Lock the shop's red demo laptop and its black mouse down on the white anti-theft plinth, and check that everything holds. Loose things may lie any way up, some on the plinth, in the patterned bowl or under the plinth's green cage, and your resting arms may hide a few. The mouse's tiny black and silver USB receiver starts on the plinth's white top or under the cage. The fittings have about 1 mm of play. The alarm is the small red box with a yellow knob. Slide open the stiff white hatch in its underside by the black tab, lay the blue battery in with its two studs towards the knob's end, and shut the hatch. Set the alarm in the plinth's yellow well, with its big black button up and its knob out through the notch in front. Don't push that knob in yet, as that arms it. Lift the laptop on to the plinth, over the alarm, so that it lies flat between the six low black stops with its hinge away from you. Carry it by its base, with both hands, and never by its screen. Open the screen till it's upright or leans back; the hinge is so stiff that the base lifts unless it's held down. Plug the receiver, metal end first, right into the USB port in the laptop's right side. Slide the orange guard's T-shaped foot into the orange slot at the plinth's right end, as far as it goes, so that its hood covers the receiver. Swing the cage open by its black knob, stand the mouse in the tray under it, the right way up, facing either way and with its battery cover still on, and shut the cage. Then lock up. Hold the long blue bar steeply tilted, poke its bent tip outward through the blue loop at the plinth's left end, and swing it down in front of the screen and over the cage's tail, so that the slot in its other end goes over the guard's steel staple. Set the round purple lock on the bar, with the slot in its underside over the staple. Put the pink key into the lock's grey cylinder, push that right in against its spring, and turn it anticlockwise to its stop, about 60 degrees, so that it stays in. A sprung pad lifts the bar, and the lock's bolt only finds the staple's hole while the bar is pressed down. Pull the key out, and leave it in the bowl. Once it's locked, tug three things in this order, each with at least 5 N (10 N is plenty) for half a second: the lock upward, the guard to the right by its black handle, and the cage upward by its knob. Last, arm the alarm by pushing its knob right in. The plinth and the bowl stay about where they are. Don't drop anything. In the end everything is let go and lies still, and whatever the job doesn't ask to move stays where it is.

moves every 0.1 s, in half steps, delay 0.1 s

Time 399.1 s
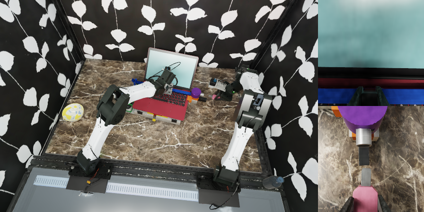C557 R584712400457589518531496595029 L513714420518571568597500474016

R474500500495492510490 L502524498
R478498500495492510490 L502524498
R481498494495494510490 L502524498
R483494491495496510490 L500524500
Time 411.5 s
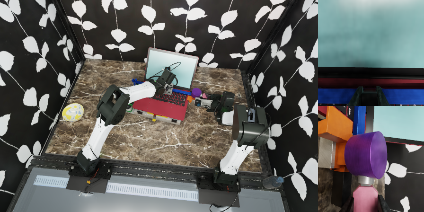C557 R571713402472544585511413548030 L513714419518571568597500474016

R545500490 L500524500
R545500490 L498524500
R542500495 L498524500
R534498495500504494490 L498524500
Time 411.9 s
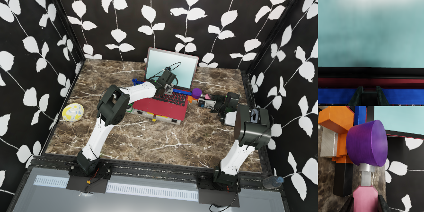C557 R575713400470544585512414549030 L514714419518571568597500474016

R530496500501504494490 L498522500
R526492502503504494490 L498522500
R527488506505506494490 L498522500
R527486506505506494490 L498524500
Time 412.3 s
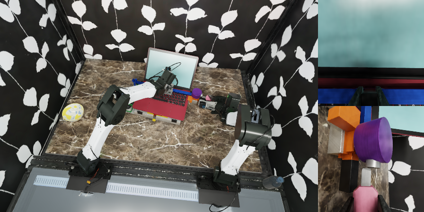C557 R576714399469546583512415551030 L514714419518571568597500474016

R527486508505506494490 L498522498
R525486508505506494490 L498524498
R517486507506504496490 L498522500
R511486507506504496490 L498524498
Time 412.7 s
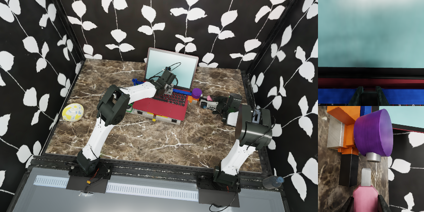C557 R578714399471546584511415551030 L514714419518571568597500474016

R507486507506504498490 L498524498
R507488507 L498522498
R505488508 L498522498
R502490506 L498522498
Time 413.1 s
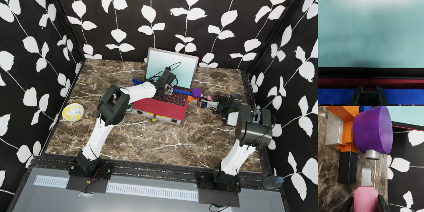C557 R579714399472545585511414550030 L514714419518571568597500474016

R502492504 L498524498
R500494504 L498522498
L498522498
L498522498
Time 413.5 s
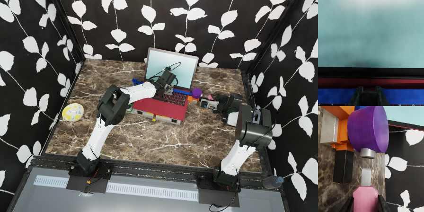C557 R579713400473544586511413548030 L514714419518571568597500474016

L498524498
L498514498
L498506498
L498500498
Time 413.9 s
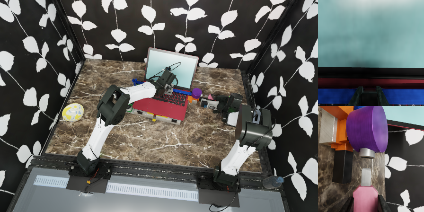C557 R579713400473544586511413548030 L514714419518571568597500474016

L498494498
L498494498498502502525
L498494500498502502525
L498494498496500500521
L491502493492498501500
L489506489490496503500
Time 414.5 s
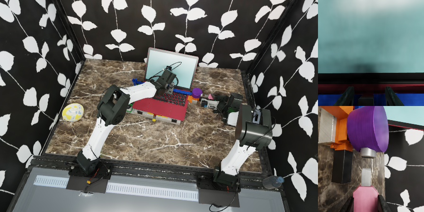C557 R579713400473544586511413548030 L515712421520568570596500472040

L487508487490496503500
L482484471488496501500
L476460456486496501500
L475436444488496499500
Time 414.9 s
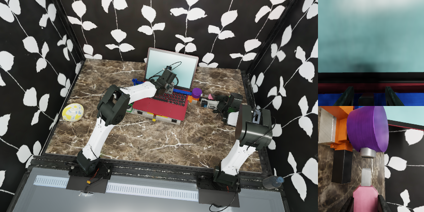C557 R579713400473544586511413548030 L514713420518571568596501473040

L469418444479492488500
L464414449472486476500
L464434455463482471494
L465452461457480469494
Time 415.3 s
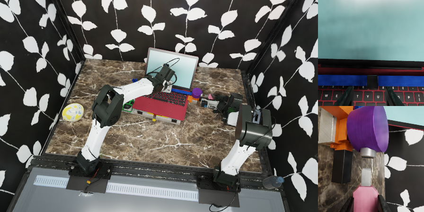C557 R579713400473544586511413548030 L511704414521575562597492477038

L463460463453480468500
L464460459453482468500
R490490473496500502490 L472458456457484469500
R481478445493500507490 L478454454461486471500
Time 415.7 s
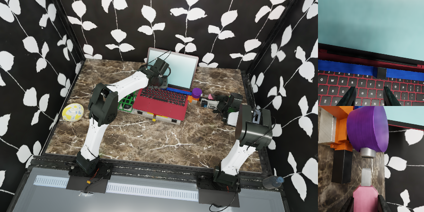C557 R579712400473544586511413548030 L505703413526584548596475490034

R474470426491500509490 L482450455466486473500
R454474430485502513490 L482448457468486473500
R435486439479502518490 L483446461468486473500
R427502448476502520490 L483448463470488474500
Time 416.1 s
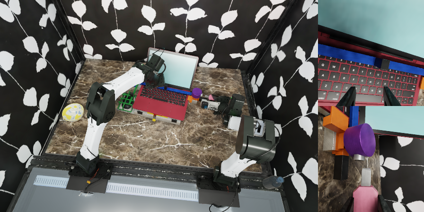C557 R573703392471542586514413548030 L503701411532587538593464502034

R424510460472506520490 L485448463470488474500
R426514474472510520490 L487452459470488476500
R424514484471510518490 L489452459470488476500
R427504494475512518490 L491450459468488475500
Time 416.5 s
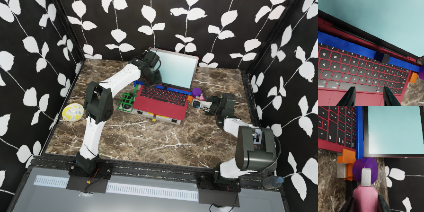C557 R558702388465549580521421557030 L501699409539587529589456512034

R430490504479514518490 L491448459468488475500
R432484508481514516490 L491450461468488475500
R430484506481514516490 L493454458468488475500
R430488506481514516490 L494456456466486475500
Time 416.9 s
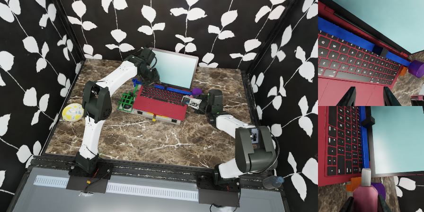C557 R545699389463552577528427562030 L500696408547586520583449524034

R432496506479514516490 L496456456468488477500
R432502506477514516490 L498454456468488475500
R430506506477514514490 L500450456468488475500
R432506506477514514490 L500450456468488475500
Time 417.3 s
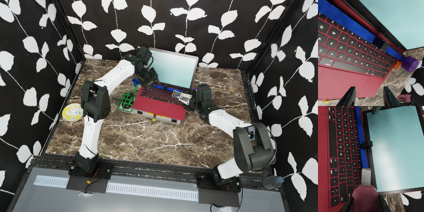C557 R531695390460553575536434566030 L500695405554583512575445536034

R436506505479512514490 L498450456468488477500
R446506506481512512490 L499452458470490478500
R456508506483512509490 L499454458474490480500
R464510503485510507490 L497456460476492482500
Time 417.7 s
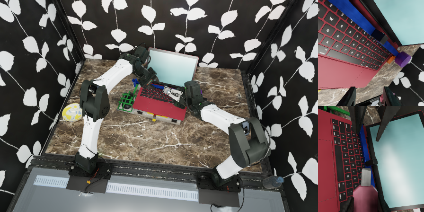C557 R520693391458556572542442570030 L501693404561579506568444547034

R472510502486508505490 L497458462479494486500
R480512502488506503490 L497462464483496487500
R488514503492506501490 L495462462477492484500
R496514500494504499490 L495460458470490480500
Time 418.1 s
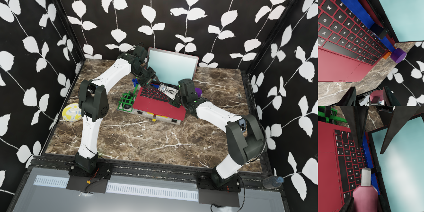C557 R515692392457557570545446571030 L501692402565576503564443552034

R500516500494504499490 L494458456468488479500
R502514502 L497456458468488477500
R500512502 L500454456466488475500
R500510502 L501452458468490473500
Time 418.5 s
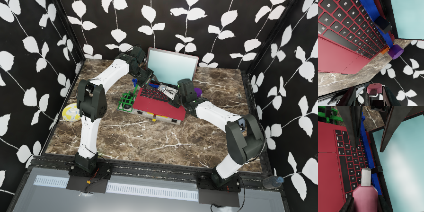C557 R515693391458558570546447571030 L500690400571570498556446563034

R500510502 L501456462476492480500
R500506500 L499460468483496485500
L500460470489498489500
L500464472491500491500
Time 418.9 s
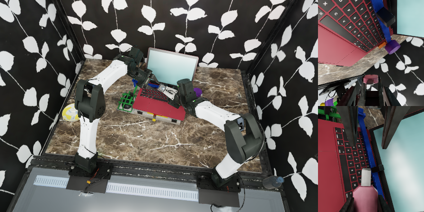C557 R516694392459559569546448572030 L501689399576565495550447568034

L498466472491500493500
L496468472492500495500
L496472474494500497500
L496484480494500499500
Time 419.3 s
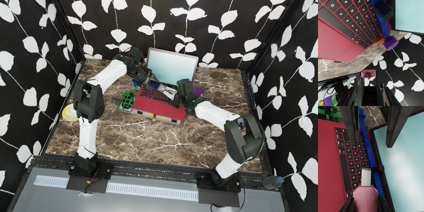C557 R515694392459559569546448572030 L501685397577563495548446569034

L497498488
L498508494
L500512498
L500510500
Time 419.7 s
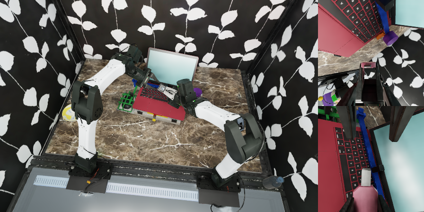C557 R515694392459559569546448572030 L500684395578563494548447570034

L500508502
L500508502
L500508502
L500506502
L500506504
L500506504
L500504504
L500506504
L500504504
L500504504
L500504504
L500504504
hold
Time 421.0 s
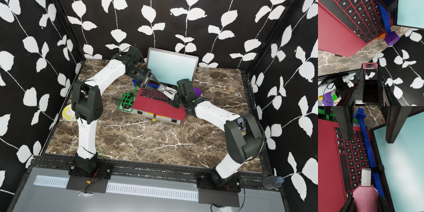C557 R515694392459559569546448572030 L500685395577563493548448571034

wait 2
L500496502
L514506499
L528516496
L538526495
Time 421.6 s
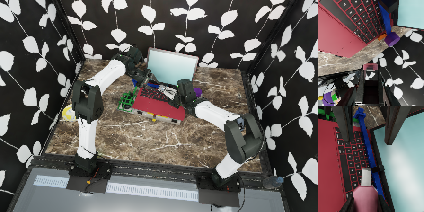C557 R515694392459559569546448572030 L501685396578563494548447571034

L541536491
L533536491500500502500
L526532494
L520528498
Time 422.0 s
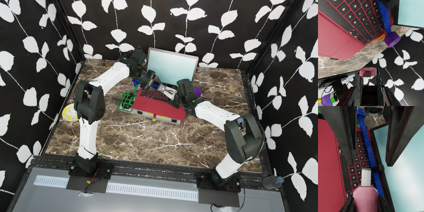C557 R515694392459559569546448572030 L506688395578562494548447570034

L520524496
L522526494
L519526492498498502500
L517528493
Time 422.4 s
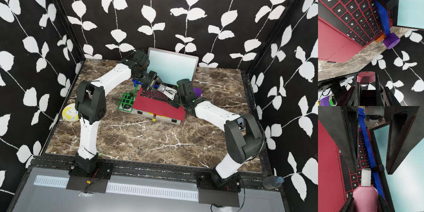C557 R515694392459559569546448572030 L509689395578562495547446570034

L517528493
L513522493
L511520493
L507516493
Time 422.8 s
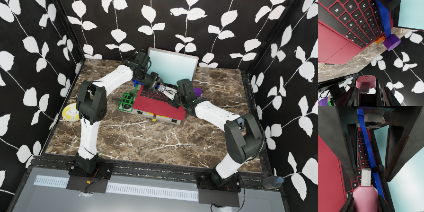C557 R515694392459559569546448572030 L510691395578562496547446570034

L505516494
L503518492
L503516492
L503514492
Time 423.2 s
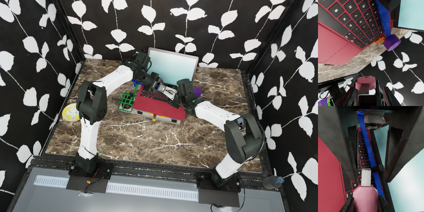C557 R515694392459559569546448572030 L510692395578562495547447570034

L504508496
L502504498
hold
hold
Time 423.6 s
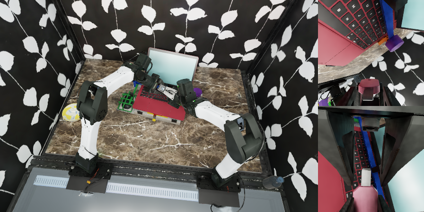C557 R515694392459559569546448572030 L511693394578563495547447570034

hold
hold
L500498500500500500466
L500498500500500500466
